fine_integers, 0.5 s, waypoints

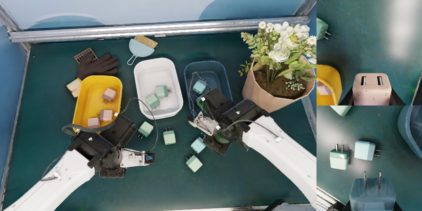R 239 -157 122, 2 2 -100, 76 -65 1, 41. L 191 150 118, 5 -4 -100, -100 5 -5, 42. Camera 73 20 847, 38 0 -92, -5 -100 -2
23863,-15735,12182,-28434,-13174,-443,4130,19099,15037,11808,-21520,22740,-909,4160

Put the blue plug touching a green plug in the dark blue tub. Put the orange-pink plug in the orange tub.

40133,-16826,10304,-22925,-21420,44,2575,36547,23053,11688,-21899,22003,-5174,2542
